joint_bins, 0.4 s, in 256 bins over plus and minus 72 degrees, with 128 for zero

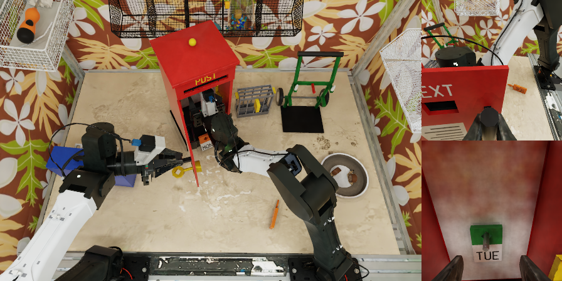R joints 41 127 76 54 17 0, 498 62 180, 92 40 3, 40 -92 -2, 60. L joints -10 64 44 -11 66 29, 246 103 256, 17 -96 -21, -98 -18 0, 16. Camera -5 10 855, 45 2 -89, 1 -100 -2

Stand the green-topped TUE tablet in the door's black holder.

128 128 128 127 128 128 165 128 128 128 128 128 128 3
